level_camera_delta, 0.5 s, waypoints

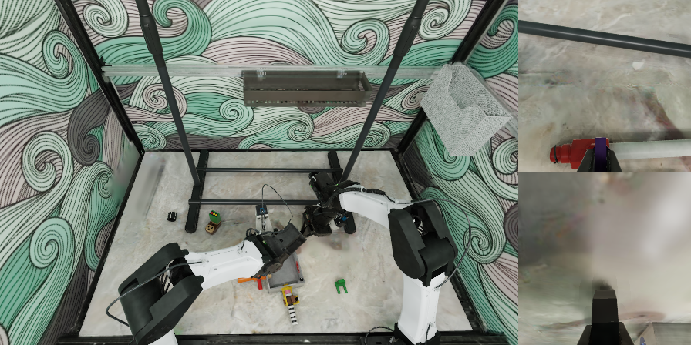R 165 811 395, -37 93 -7, 21 1 -98, 14. L 16 755 359, -10 70 71, 99 -3 17, 7. Camera 844, 1 78 63, 100 -1 0

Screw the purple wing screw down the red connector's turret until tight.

R503501501500501499486 L495508495499500501493
